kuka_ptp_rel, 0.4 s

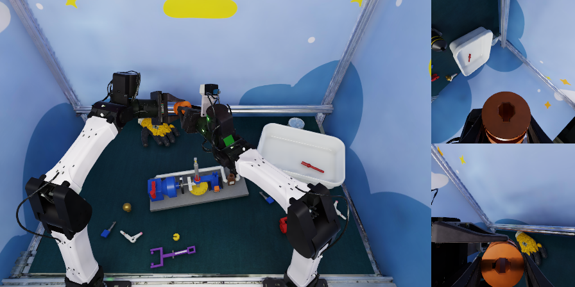R joints 36 102 87 9 -2 28, 457 28 347, 79 60 -9, 50 -72 -48, 44. L joints -16 111 115 -35 44 -107, 468 48 342, 41 -83 -38, 70 1 72, 44. Camera -125 -58 883, 64 -1 -77, -1 -100 0

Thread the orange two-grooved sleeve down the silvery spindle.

R: PTP_REL {A1 0.02, A2 -0.01, A3 -0.11, A4 0.48, A5 0.20, A6 0.12}
R: GRIP(3.3)
L: PTP_REL {A1 -0.14, A2 0.00, A3 0.01, A4 -0.03, A5 -0.31, A6 -0.27}
L: GRIP(0.0)
